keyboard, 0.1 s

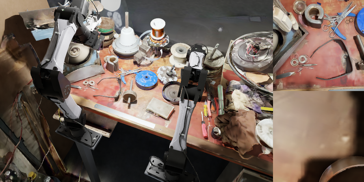R 290 985 884, 2 99 16, 100 -1 -9, 30. L -192 678 838, 19 87 45, 90 2 -43, 92. Camera 999, 0 77 64, 100 0 0

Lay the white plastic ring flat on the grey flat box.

R> x30
